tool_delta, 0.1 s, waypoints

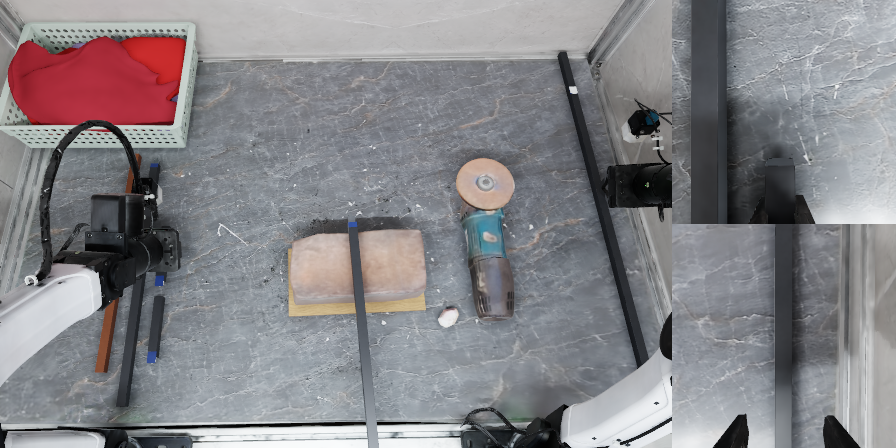R 488 712 354, 5 91 42, 100 -7 3, 44. L -302 764 268, -1 88 47, 100 0 2, 14. Camera 781, 0 93 37, 100 0 0

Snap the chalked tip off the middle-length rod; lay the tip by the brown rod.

R487499525499499500501 L500500500500500499518
